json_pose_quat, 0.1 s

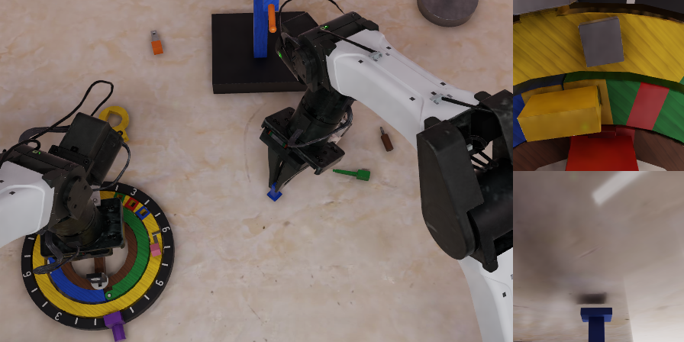R 313 -34 44, -40 38 -83, -70 -71 1, 7. L 226 217 19, 0 0 -100, 15 -99 0, 12. Camera -6 -1 845, 39 0 -92, 0 -100 0
{"right": {"position": [0.313, -0.034, 0.044], "rotation": [0.104, -0.886, 0.365, 0.268], "gripper": 0.007}, "left": {"position": [0.226, 0.217, 0.019], "rotation": [0.000, 0.997, 0.076, -0.002], "gripper": 0.012}}

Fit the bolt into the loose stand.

{"right": {"position": [0.315, -0.032, 0.037], "rotation": [0.112, -0.884, 0.363, 0.274], "gripper": 0.000}, "left": {"position": [0.226, 0.217, 0.018], "rotation": [0.000, 0.997, 0.076, -0.001], "gripper": 0.000}}
